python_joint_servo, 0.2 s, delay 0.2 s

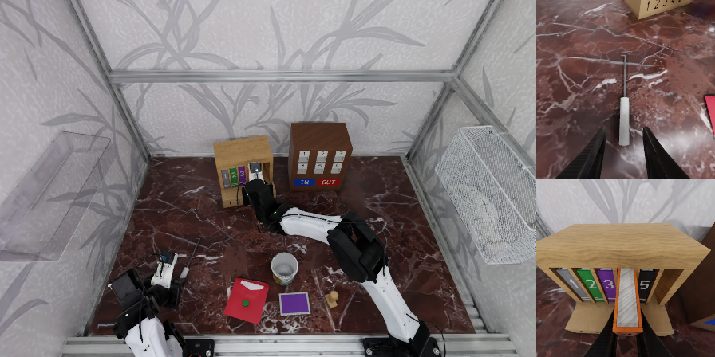R joints 47 135 99 15 31 12, 504 107 129, 93 23 -30, 24 -97 -2, 22. L joints 39 31 15 -42 33 41, 181 332 60, 68 -15 -72, -22 -98 0, 46. Camera -119 59 889, 64 0 -77, -1 -100 0
right.servo_j([0.824, 2.364, 1.734, 0.261, 0.541, 0.214])
right.gripper.move(0.022)
left.servo_j([0.672, 0.544, 0.260, -0.732, 0.570, 0.712])
left.gripper.move(0.046)

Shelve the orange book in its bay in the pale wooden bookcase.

right.servo_j([0.823, 2.419, 1.844, 0.155, 0.573, 0.251])
right.gripper.move(0.000)
left.gripper.move(0.045)
